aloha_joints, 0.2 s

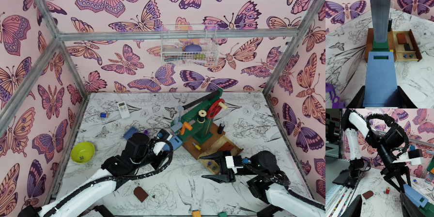R joints 25 59 14 58 -67 -2, 147 -62 255, -4 99 9, 97 2 23, 54. L joints -39 61 38 -9 10 8, 251 66 191, 54 -66 -52, -78 -63 -1, 44. Camera -108 70 880, 64 1 -77, 0 -100 -2
[-0.679, 1.063, 0.658, -0.154, 0.174, 0.135, 0.47, 0.428, 1.027, 0.241, 1.012, -1.169, -0.034, 0.59]

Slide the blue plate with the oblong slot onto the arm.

[-0.691, 1.100, 0.665, -0.101, 0.169, 0.121, 0.34, 0.428, 1.027, 0.241, 1.012, -1.169, -0.034, 0.58]
